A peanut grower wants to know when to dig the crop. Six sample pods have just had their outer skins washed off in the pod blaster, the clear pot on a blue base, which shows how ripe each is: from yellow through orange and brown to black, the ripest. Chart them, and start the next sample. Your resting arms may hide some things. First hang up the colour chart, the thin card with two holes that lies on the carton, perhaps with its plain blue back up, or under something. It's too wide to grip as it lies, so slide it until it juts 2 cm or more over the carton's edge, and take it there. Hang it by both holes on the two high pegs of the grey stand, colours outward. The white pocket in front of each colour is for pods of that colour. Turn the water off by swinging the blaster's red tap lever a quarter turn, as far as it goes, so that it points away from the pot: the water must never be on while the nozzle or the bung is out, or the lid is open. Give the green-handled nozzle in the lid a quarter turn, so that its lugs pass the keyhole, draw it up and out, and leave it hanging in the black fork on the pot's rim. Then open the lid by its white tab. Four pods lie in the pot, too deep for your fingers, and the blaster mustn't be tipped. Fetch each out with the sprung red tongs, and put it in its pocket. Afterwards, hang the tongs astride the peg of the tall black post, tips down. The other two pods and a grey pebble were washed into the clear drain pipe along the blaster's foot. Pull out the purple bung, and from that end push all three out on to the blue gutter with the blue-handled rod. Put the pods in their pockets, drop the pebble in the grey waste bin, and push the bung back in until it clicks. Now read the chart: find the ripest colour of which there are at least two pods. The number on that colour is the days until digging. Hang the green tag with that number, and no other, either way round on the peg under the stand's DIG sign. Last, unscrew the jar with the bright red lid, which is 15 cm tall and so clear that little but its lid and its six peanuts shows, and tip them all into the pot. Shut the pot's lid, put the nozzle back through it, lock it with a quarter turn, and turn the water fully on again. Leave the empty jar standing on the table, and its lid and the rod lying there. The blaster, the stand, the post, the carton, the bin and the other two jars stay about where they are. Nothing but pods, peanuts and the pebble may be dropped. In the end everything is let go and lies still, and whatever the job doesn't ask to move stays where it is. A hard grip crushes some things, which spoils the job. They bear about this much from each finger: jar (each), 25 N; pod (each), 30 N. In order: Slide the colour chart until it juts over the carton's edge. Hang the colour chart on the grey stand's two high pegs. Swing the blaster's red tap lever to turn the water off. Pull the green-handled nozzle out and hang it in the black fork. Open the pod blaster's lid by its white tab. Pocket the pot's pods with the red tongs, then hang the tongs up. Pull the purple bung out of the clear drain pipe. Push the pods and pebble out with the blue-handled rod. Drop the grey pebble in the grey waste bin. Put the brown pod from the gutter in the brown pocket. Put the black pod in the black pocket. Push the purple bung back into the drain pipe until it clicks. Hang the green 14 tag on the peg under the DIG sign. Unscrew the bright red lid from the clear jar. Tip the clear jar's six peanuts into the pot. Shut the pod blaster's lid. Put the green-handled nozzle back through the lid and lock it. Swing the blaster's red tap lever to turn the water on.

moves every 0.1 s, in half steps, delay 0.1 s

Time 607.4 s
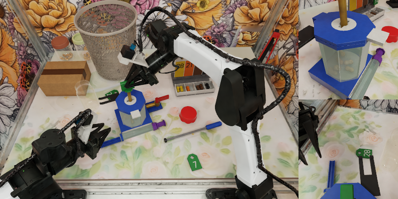C553 R475620361420549466466509594011 L458641333559531574578499438031

R500496500
R500496500
R501496502
R500496500
R500496500
R500496500
hold
R497504503509500504490
R493510506519500507490
R496520501519500509490
R499518498522500511490
R500514500519500509490
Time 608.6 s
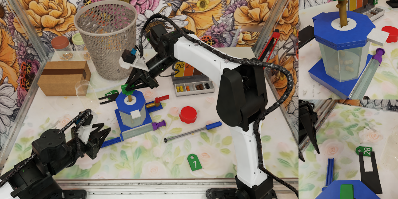C553 R475625360420549467466508594011 L458641333559531574578499438031

R498516501517500508490
R499520502512500505490
R499528502509500504490
R499524502509500504490
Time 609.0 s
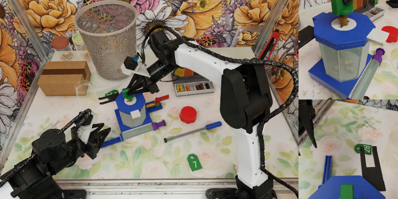C553 R475630360419549468466504594011 L458641333559531574578499438031

R501524502509500502490
R502526499506500500490
R501528498
R501522498
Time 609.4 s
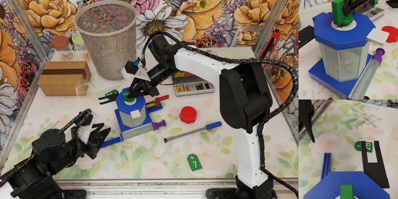C553 R475634360419549468465504594011 L458641333559531574578499438031

R502514499
R504510499
R504510499
R502510499
R501510498
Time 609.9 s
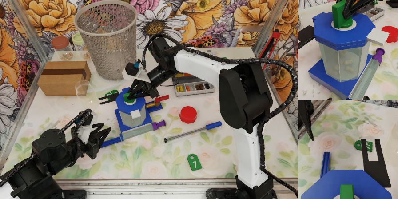C553 R475635360418548468465503594011 L458641333559531574578499438031

R502510499
R502510499
R502510499
R502510499
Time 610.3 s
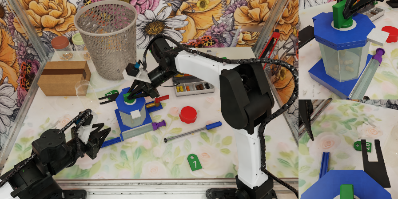C553 R475635360418548469465501594011 L458641333559531574578499438031

R502510499
R502510499
R502510499
R493498527502528499490
R484486552503556503490
R486482554502578506490
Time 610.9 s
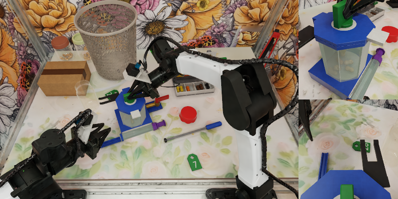C553 R475635360416547473469500595011 L458641333559531574578499438031

R491478557500592506490
R499480554500598506490
R505484553497600505490
R512488549497600505490
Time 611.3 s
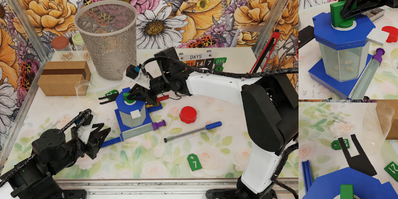C553 R476635360412548505505500600011 L458641333559531574578499438031

R517492547497602505490
R525494543497602505490
R530498539497602505490
R535502536497600503490
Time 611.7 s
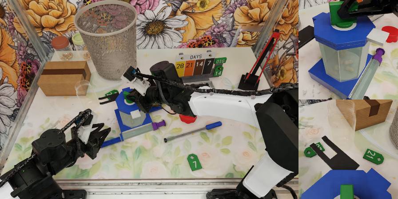C553 R476635361422549540546501589011 L458641333559531574578499438031

R540504530497600503490
R540506524497596503490
R540508518498592501490
R533508515496582499490
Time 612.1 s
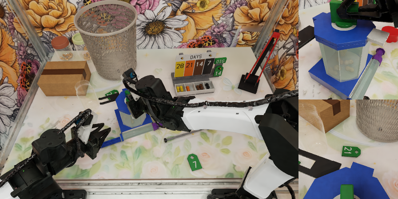C553 R477635361443547567577502564011 L458641333559531574578499438031

R530510510495572497490
R521508507495556497490
R512506505497544497490
R505504503497526497490
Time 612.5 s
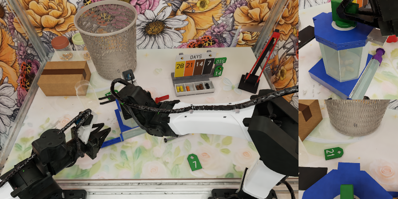C553 R478635361465547581592503538011 L458641333559531574578499438031

R501504502497512497490
R501504502498506499490
hold
hold
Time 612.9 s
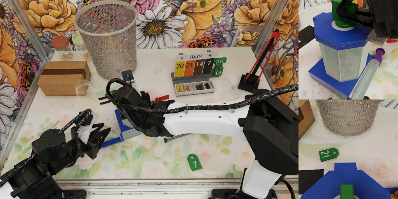C553 R478635361470548583594503533011 L458641333559531574578499438031

hold
R499504502497504497525
R499504502497504497525
R499502502498502499520
R490490503502498506500
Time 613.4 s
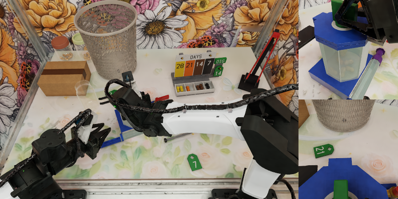C553 R479636361474550583595499530035 L458641333559531574578499438031

R490490501502498506500
R488490501502498508500
R488490501502498508500
R490488501502498506500
R490490501502498506500
R490492501502498506500
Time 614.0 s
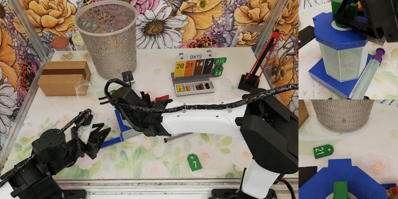C553 R479636361474550583595500530035 L458641333559531574578499438031

R492494500
R496496499
hold
hold
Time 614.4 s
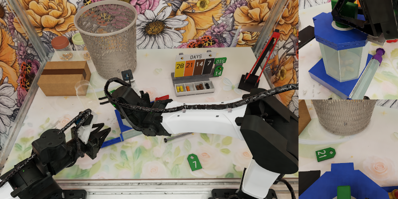C553 R478635361473548583595501530035 L458641333559531574578499438031

hold
hold
hold
R509490479496496493500
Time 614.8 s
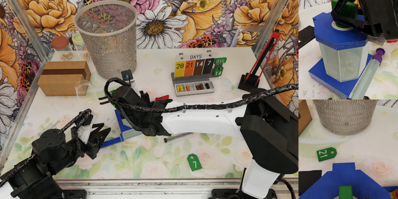C553 R478635361472548583595502531035 L458641333559531574578499438031

R518478460492496488500
R519458449489474482500
R521432448487456483500
R535422478487432483500
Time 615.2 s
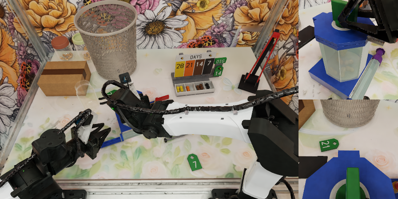C553 R478634356469553579593498537035 L458641333559531574578499438031

R545430504486410481500
R564474534489406476508
R567514537490402474508
R565568523487398470515
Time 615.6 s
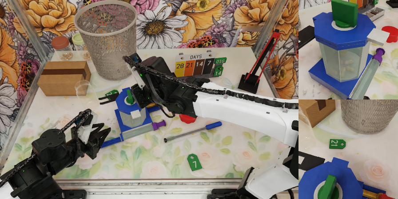C553 R487623362450560563576497564040 L458641333559531574578499438031

R567598516486398471511
R571620517479400471511
R575624516475404472505
R571602522479414477500
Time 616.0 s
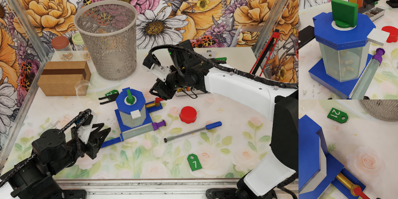C553 R501638373441573535545494589056 L458641333559531574578499438031

R565582525482424482500
R543574525488444489500
R525574524492462494500
R505578505491478498500
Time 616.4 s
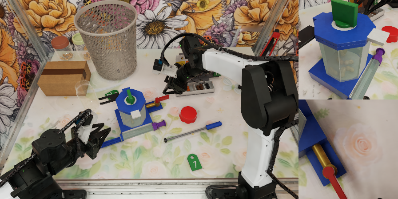C553 R511652384443581514518496598058 L458641333559531574578499438031

R493576496492488502500
R490564486493494504500
R494562479490494503500
R496548478488500503500
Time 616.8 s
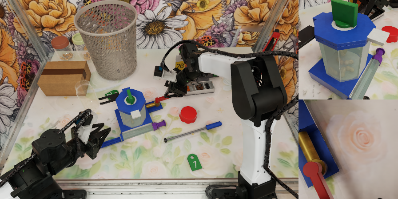C553 R511662387444582511513496599058 L458641333559531574578499438031

R496534485488504503500
R500518485491526505492
R502510485491546507492
R505506474493564506484
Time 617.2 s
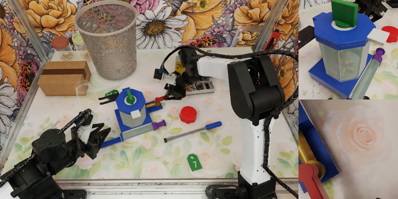C553 R511667386444582512519499598052 L458641333559531574578499438031

R506482476500576508484
R502468477504580507484
R500472477504584507486
R492480473500582508487
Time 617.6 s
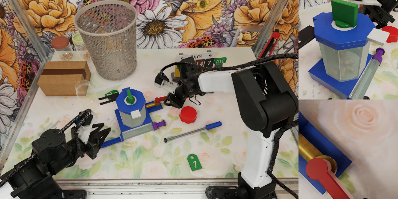C553 R513669380451583528550500586030 L458641333559531574578499438031

R486486465498580509492
R475486461498576509495
R466488460499572511500
R459488466501560510500
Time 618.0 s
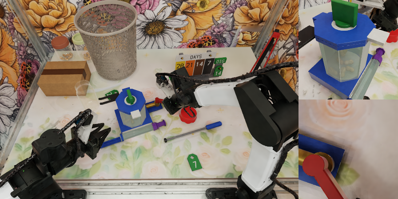C553 R512669375468583545580499560018 L458641333559531574578499438031

R461488472501552510500
R471488485502542508500
R477488494502534506500
R483490499501520504500
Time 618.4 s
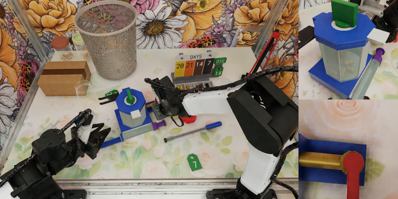C553 R505668369476582551591501541018 L458641333559531574578499438031

R485492500501506502500
R487494499
R487494499
R491498496498498501511
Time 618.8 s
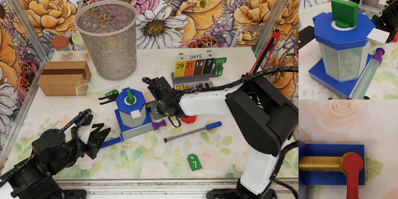C553 R505668369479582553593501536017 L458641333559531574578499438031

R494500493498498499511
R500484485495498495506
R512468476492498492500
R517436466492492494500
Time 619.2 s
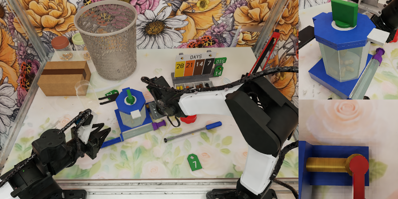C553 R504667369478583552593501537028 L458641333559531574578499438031

R523408458495488495500
R539394454498478499512
R553400454498470499512
R567424456497472497513
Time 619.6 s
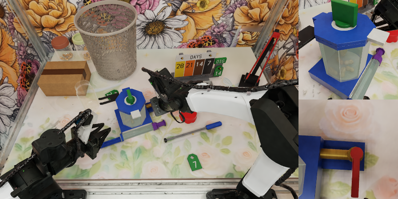C553 R505656365476583551591502540033 L458641333559531574578499438031

R575446458494476493507
R567466465494482493508
R556476470495488495505
R540494474495492495500
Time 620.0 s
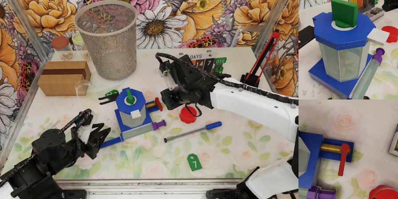C553 R513640363468580551587503550049 L458641333559531574578499438031

R527506478495494495500
R519514478492494494500
R517516481492496494500
R518514482495498495500
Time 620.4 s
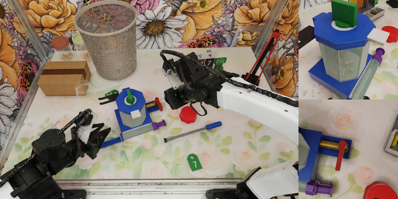C553 R515638362467580550586503552050 L458641333559531574578499438031

R517512485495498495500
R515508487
R510502493
R505500496
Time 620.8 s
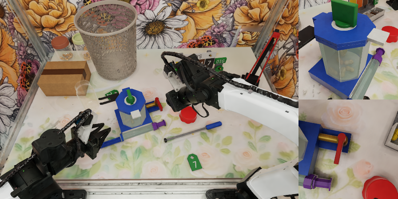C553 R517640360468582548585502552050 L458641333559531574578499438031

hold
hold
hold
hold
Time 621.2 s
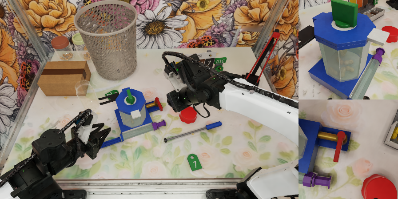C553 R517640359468582548585502553050 L458641333559531574578499438031

hold
hold
hold
hold
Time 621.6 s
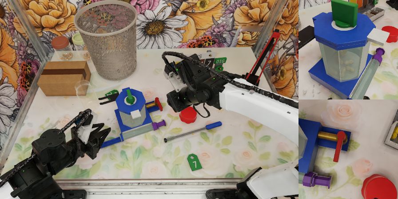C553 R517640359468582548585502553050 L458641333559531574578499438031

hold
hold
hold
hold
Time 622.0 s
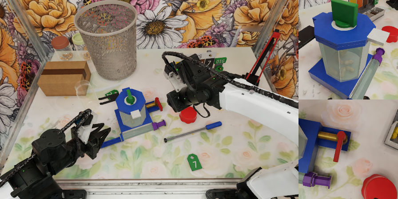C553 R517640359468582548585502553050 L458641333559531574578499438031

hold
hold
hold
hold
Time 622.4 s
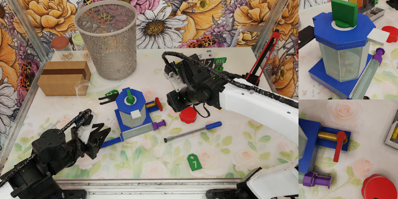C553 R517640359468582548585502553050 L458641333559531574578499438031

done
